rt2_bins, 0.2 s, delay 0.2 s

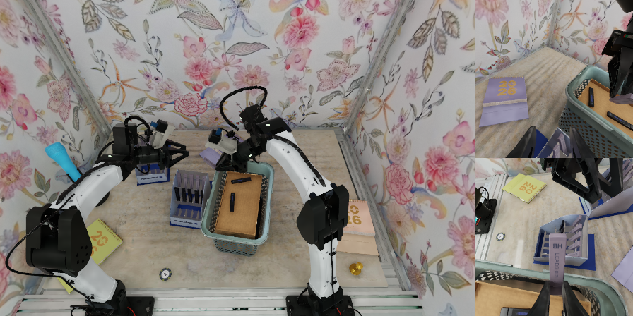R 356 -1 251, -5 77 -64, 99 -3 -11, 12. L 422 120 253, 37 -89 -28, -87 -43 23, 34. Camera -123 -61 884, 63 0 -78, 0 -100 -1

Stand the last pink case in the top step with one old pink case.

0 127 128 128 127 128 127 237 126 112 127 126 125 124 161
